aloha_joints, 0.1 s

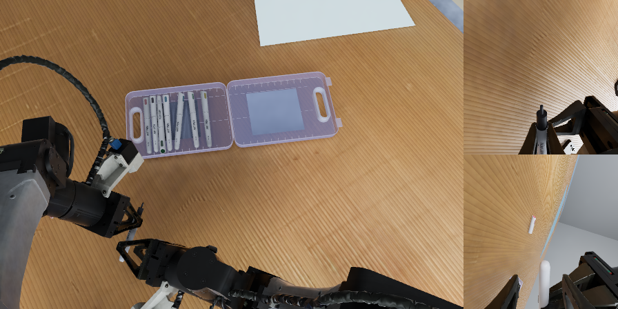R joints 61 103 36 50 0 -103, 225 171 91, 46 83 -31, -5 37 93, 45. L joints 5 95 69 -71 30 35, 268 166 106, -6 -51 -86, -46 -75 48, 11. Camera 76 22 798, 39 -4 -92, -10 -99 0
[0.082, 1.654, 1.202, -1.236, 0.527, 0.606, 0.12, 1.062, 1.802, 0.626, 0.864, 0.000, -1.802, 0.49]

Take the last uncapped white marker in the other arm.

[0.082, 1.654, 1.202, -1.236, 0.527, 0.606, 0.00, 1.059, 1.829, 0.659, 0.853, -0.004, -1.798, 0.50]
